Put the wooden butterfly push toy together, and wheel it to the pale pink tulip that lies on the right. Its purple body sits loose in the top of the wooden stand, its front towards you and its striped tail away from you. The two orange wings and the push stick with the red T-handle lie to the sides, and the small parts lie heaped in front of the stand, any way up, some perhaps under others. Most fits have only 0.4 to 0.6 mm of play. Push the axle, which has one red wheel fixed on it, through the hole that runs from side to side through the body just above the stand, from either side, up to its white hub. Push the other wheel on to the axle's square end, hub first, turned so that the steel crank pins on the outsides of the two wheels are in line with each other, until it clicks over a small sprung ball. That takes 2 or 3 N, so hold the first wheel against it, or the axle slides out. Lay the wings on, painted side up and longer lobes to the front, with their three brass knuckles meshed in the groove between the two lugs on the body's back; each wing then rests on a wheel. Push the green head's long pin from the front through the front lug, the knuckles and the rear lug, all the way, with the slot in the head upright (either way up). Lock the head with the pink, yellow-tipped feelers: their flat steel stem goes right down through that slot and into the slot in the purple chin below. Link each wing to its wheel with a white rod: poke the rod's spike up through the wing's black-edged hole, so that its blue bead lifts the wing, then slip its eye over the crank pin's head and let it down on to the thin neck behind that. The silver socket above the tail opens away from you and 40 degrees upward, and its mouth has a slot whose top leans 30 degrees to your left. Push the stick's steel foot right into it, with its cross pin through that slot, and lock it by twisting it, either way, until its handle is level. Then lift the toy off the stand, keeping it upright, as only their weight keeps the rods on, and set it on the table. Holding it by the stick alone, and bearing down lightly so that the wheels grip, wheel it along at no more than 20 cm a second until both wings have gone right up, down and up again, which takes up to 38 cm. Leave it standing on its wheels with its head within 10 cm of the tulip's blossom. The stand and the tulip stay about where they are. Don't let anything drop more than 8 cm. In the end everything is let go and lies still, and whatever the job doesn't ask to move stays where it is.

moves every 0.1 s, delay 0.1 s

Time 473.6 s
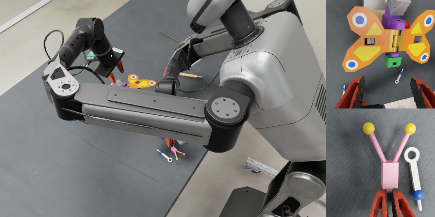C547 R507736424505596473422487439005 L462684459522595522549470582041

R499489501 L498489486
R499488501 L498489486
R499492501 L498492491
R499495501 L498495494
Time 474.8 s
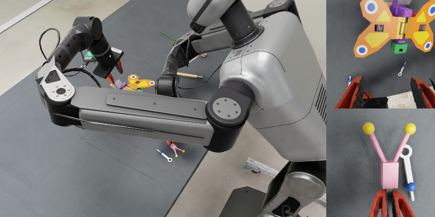C547 R506732424504596473422487439005 L462680453522595522549469582041

L499497496
L499497496
L499497496
L499496496
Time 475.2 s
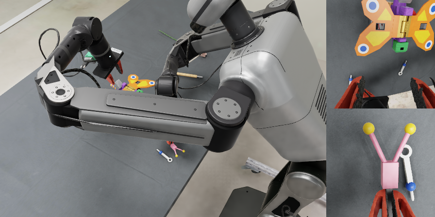C547 R506732424504596473422487439005 L462679452522595522549469582042

L499496496
L498496496
L499497497
L499498498504521505500
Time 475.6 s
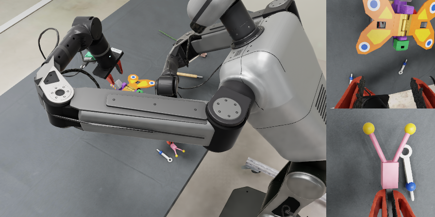C547 R506732424504596473422487439005 L462679451522595522549469582042

L499498498509542509500
L499498499511548511500
L498498499511548511500
L499498499511548511500
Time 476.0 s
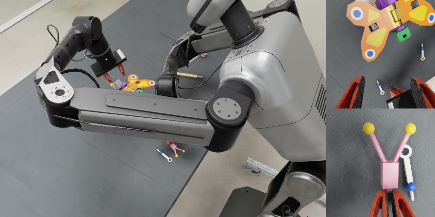C547 R506732424504596473422487439005 L462678450522595522592472528042

L499498500511548511500
L499498499511548511500
L499498499511548511500
L499498499511548511500
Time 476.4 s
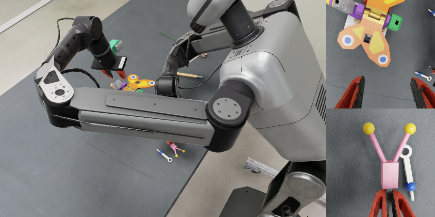C547 R506732424504596473422487439005 L462679450522595522589489455042

L499498499511548511500
L499498499511548511487
L498499499511548511487
L498499498511548511492
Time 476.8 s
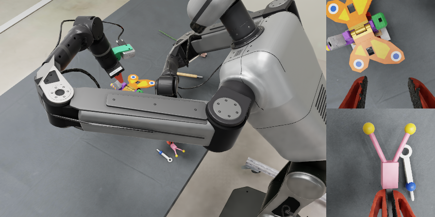C547 R506732424504596473422487439005 L462679450523595522536513407030

L498499498511548511500
L498499498511548511500
L498499498511548511500
L499499498506527506500
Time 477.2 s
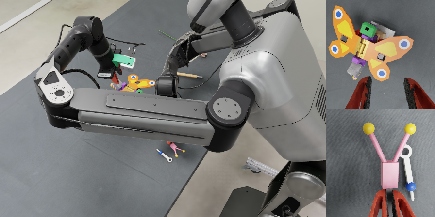C547 R506732424504596473422487439005 L462678450523595522471528408029

L499499498502506502500
L498499499
L498499499
L497499499
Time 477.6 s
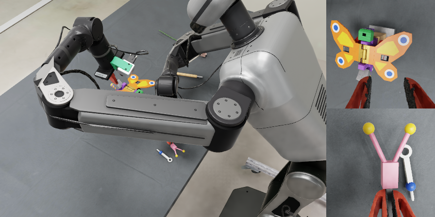C547 R506732424504596473422487439005 L462679450523595522456530415029

L497499499
L498499500
hold
hold
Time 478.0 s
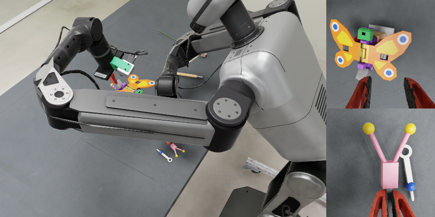C547 R506732424504596473422487439005 L462678449522595522457530415029

R500501502498500501495
R499504507495501501495
R497507515490502502495
R493510528488503503495
R492509539486505505495
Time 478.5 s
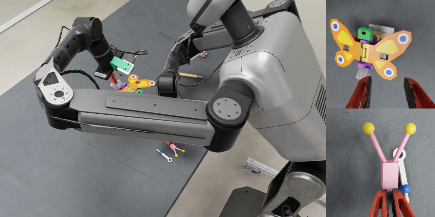C547 R505732425501592460423476441005 L462678450522595522457530415029

R492506546485507507495
R492502552485508509495
R492499555486508511495
R494496555488509512495
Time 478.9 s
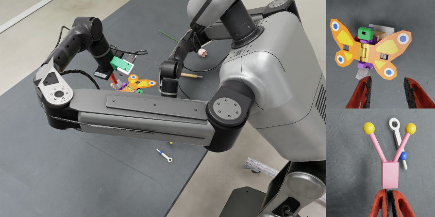C547 R501730438486579440426452453005 L462678450522595522457530415029

R498495551491509511495
R500496542494507508495
R501498530497505505495
R502501516499503502495
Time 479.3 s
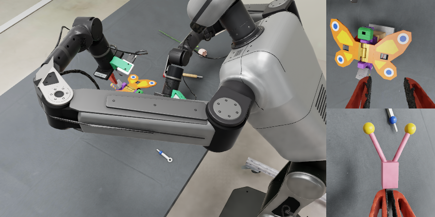C547 R499727451472570434429439464005 L462678450522595522457530415029

R503502506
R502502501
R501502501
R501502500
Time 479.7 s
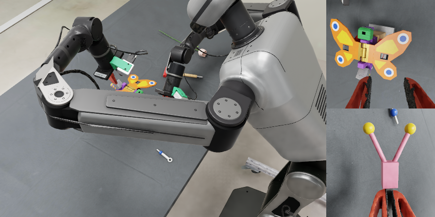C547 R499727454471569434430438466005 L462678450522595522457530415029

R501502501
R501502501
hold
L502504500500501498500
L508515500503504495500
L517530500506507490500
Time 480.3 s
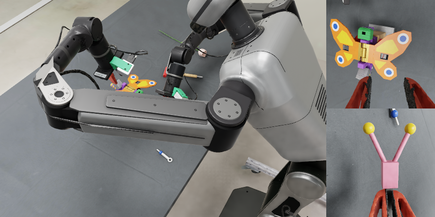C547 R500728454471569434430438466005 L462679450524594523455532417029

L526545498509509485500
L533552496511511482500
L538555493514510481500
L541555491515507482500
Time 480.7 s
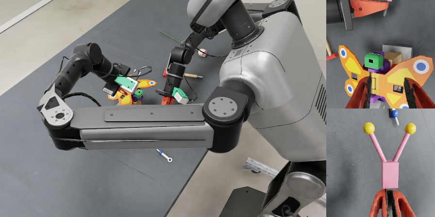C547 R500728454471569434430438466005 L473698451546582533451555432029

L542553488516505483500
L540548487516503485500
L536542485514500487500
L531534486511499490500
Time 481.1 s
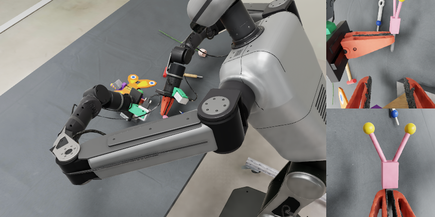C547 R500728454471569434430438466005 L486714448561565546458575449029

L524525488508498493500
L515515492505498495500
L507506495502499497500
L502501498
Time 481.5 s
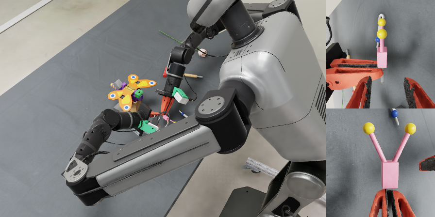C547 R500728454471569434430438466005 L494723444565555553465583457029

hold
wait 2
L505501502
L508502504500499499500
L511503504
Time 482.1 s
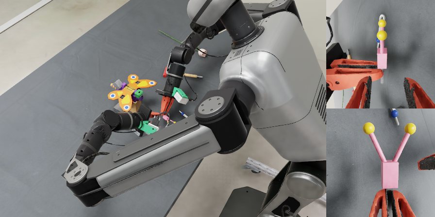C547 R500728454471569434430438466005 L495724445564555554466583456029

L512503504500499500500
L511503504
L509502503
L507503503
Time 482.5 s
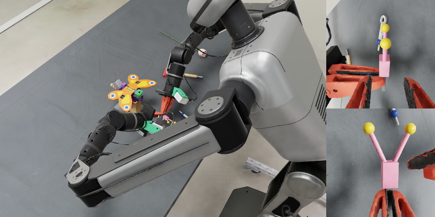C547 R500728454471569434430438466005 L498725446563555555466583456029

L506503504
L507503504
L506503504
L506503503
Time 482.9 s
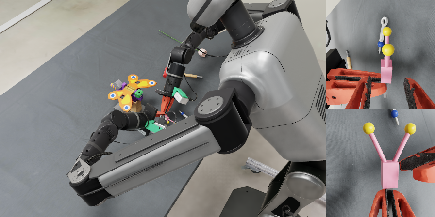C547 R500728454471569434430438466005 L499725447564555555466583456029

L505503503
L505503503500500499500
L504503502
L504503502
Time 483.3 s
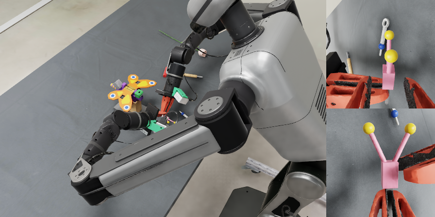C547 R500728454471569434430438466005 L501726448564554554467583456029

L503503502
L503502502
L503502502
L503502502
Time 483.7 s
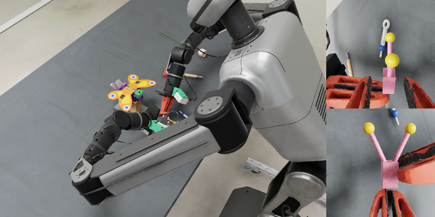C547 R500728454471569434430438466005 L502727448564554554467584456029

L503503502
L503503502
L503503502
L503502502
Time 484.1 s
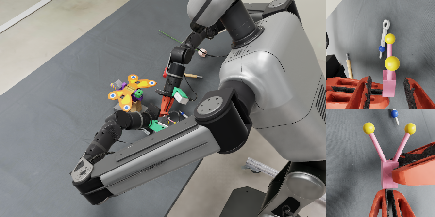C547 R500728454471569434430438466005 L502727449564554554467584456029

L503502502
L503503502
L503503502
L502502502500499500471
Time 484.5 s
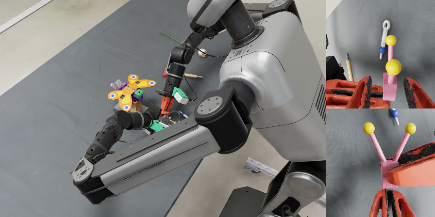C547 R500728454471569434430438466005 L503728449564554554467584456029

L501501501500499500471
L501501500500500500484
L501501500500500500490
L501501500500500500490
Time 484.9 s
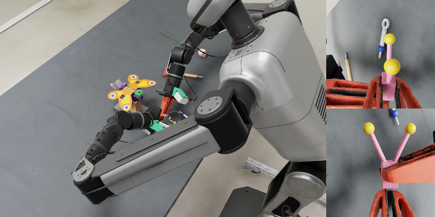C547 R500728454471569434430438466005 L503728450563554555467583456011

L501501500500500500490
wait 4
R500499499500500500514
R499500500500500500513
R499500500500500500510
hold
hold
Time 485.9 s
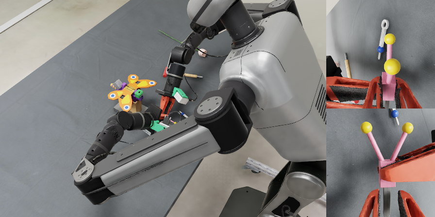C547 R500728454471569434430438466017 L503728450564554555467583456011

hold
R502496504
R504492508
R505490511
R504488513
R502491510
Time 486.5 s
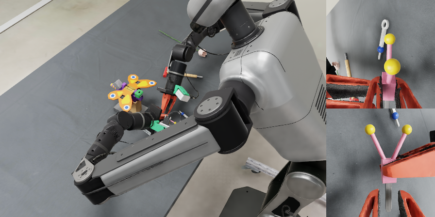C547 R502726455472569434429438466017 L503728450564554555467583456011

R502491510
R503490511
R504488513
R502490511
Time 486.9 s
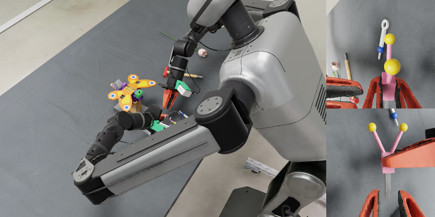C547 R503722459472569434429438466017 L503728450564554555467583456011

R501494507
R500497503
R500498501
hold
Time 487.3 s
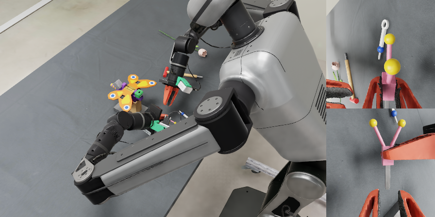C547 R503720461471569434429438466017 L503728450564554555467583456011

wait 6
R498495502500500502500 L499496500499499498490
R495490504500500503500 L497493499498498497490
R493487507500501504500 L495491499498498496490
R493486507499501504500 L494490499498498496490
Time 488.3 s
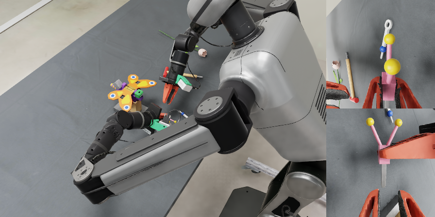C547 R502717462469568434431436466017 L503726450565553555471584454011

R495489506500501503500 L494493499498498497490
R494490507500501503500 L494494499498497497490
R493489507499501504500 L495493498498497497490
R492488508499502505500 L495492498498497496490
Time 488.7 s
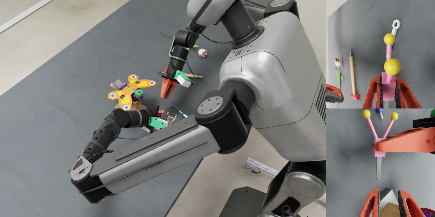C547 R500713463466566433434432468017 L502724450566551555476584451011

R493488509500502505500 L494492499498497496490
R493488509500501505500 L495492500498497496490
R492488509499501505500 L494492500498497496490
R492488509499502505500 L494492499498497496490
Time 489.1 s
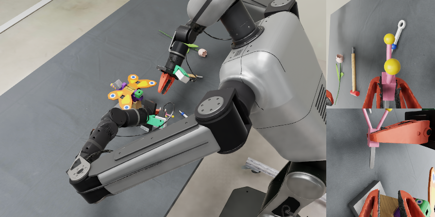C547 R498709466460562433438428469017 L500721449567549556482584448011

R494492508500502503500 L495494499498498498490
R493493508500502504500 L495494499498497497490
R491491508499501505500 L494493500498497496490
R491490510499501506500 L493492500497497495490
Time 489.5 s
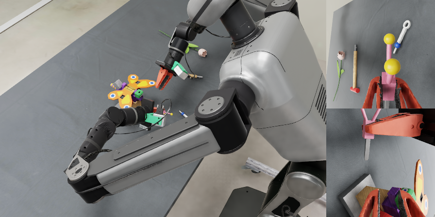C547 R495704468455558432443423472017 L499718449567547557488583445011

R490491512499502506500 L493492500497497496490
R490492513499503505500 L493492500497496496490
R490492512499503505500 L494492499497496495490
R492494509500502504500 L495494499498497497490
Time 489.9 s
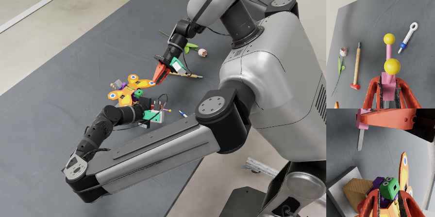C547 R492701471450553432448418474017 L498715449568545558495581442011

R491496510500502505500 L495494500498497496490
R489496512499502506500 L493492500497497495490
R488496514499502506500 L493491501497496494490
R489497514499503506500 L492491501497496495490
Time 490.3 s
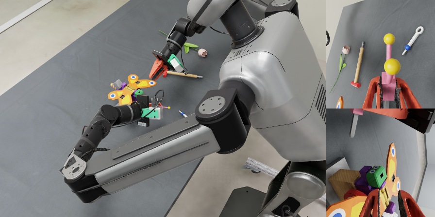C547 R488697474445547432456414476017 L496712450569542559504579439011

R489497513499503506500 L493492500496496495490
R490500512499502506500 L491489501495495493490
R491502512499502505500 L489487501495493491490
R492504511498502504500 L489487502495493491490
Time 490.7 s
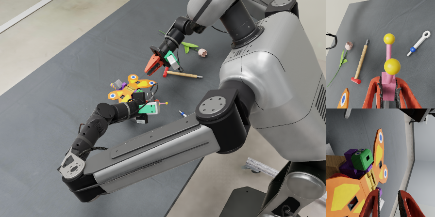C547 R484695478439541432464410478017 L494708450569539560513575435011

R495505507 L489488502494493490490
R498506504 L488488503494493490490
R500505501 L489489503495493491490
R500504500 L489489504495493491490
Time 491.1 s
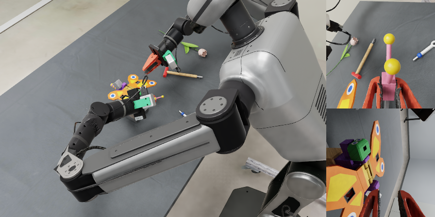C547 R482695480437538432466408479017 L491703451569535563529567432011

R500504501 L489489504493492489490
R500504500 L491491504495494491490
R500503500 L491492505495493491490
L490491506493492489490
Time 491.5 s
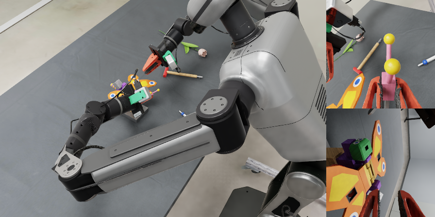C547 R482696480437539432466408479017 L488699453568530567546555430011

L492493504495494492490
L491494505496494492490
L491494506494493490490
L492495506495493491490
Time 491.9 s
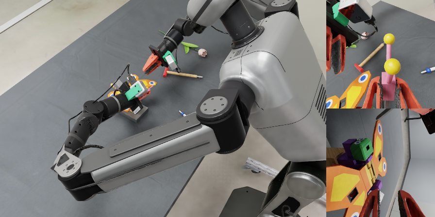C547 R482696480437539433466408480017 L486697454566527570557544430011

L493495506496494492490
L494496506495494491490
L494497507495494491490
L496498504497496495490
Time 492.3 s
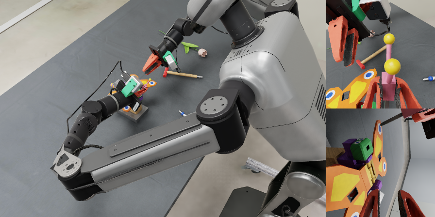C547 R482696480437539433466408480017 L483695457563524574567531433011

L496498504497496495490
L496498505497496494490
L496498506497496493490
L497499506497496494490
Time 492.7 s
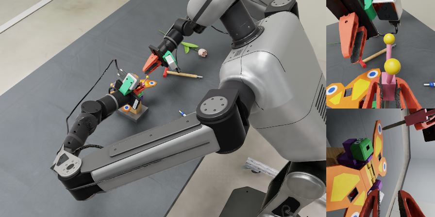C547 R482696480437539433466408480017 L482694459560522577574521436011

L498499505497497495490
L498499504497497496490
L498500504498497496490
L498500504498497496490
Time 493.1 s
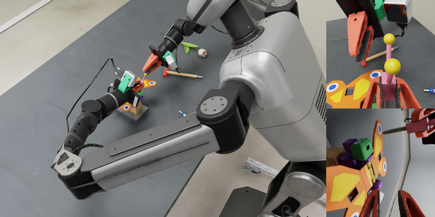C547 R482696480437539433466408480017 L481693460558521578577515438011

L499500504498498496490
L498501503498498496490
L498501503498498496490
L498501503498497497490
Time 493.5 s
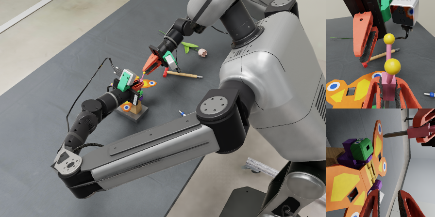C547 R482696480437539433466408480017 L480693461557520579579509440011

L499501503498498497490
L500501502
L500501502499499498490
L500502502499498497490
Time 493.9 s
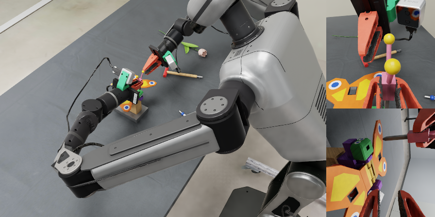C547 R482696480437539433466408480017 L480693462556520580581506442011

L499502502499498497490
L500502502498498497490
L499502503498498498490
L499502503499499498490
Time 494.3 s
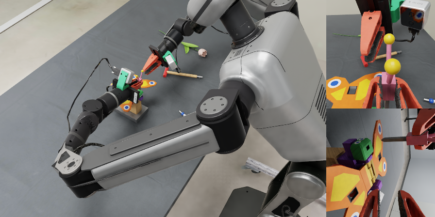C547 R482696480437539433466408480017 L479694463555520581583502444011

L500502503
L500502502
hold
hold
